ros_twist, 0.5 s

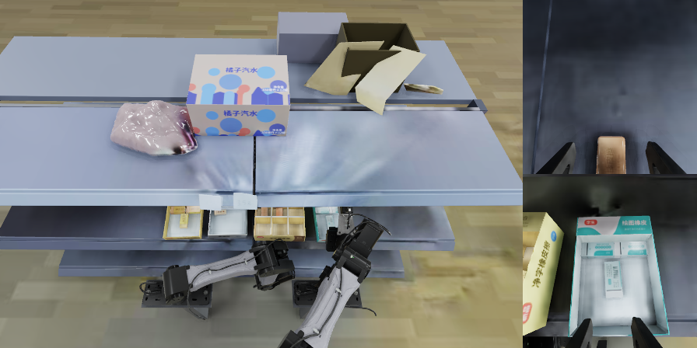R 179 -270 91, 70 0 -71, 0 -100 0, 34. L 213 -76 -341, 72 -9 -69, -12 -99 0, 62. Camera -169 -17 971, 54 -1 -84, 0 -100 1

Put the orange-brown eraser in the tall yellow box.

right_twist: {linear: {x: 0.000, y: 0.000, z: 0.000}, angular: {x: 0.00, y: 0.00, z: 0.00}}
right_gripper: {position: 0.034}
left_twist: {linear: {x: 0.001, y: -0.001, z: -0.019}, angular: {x: 0.00, y: 0.00, z: 0.00}}
left_gripper: {position: 0.063}
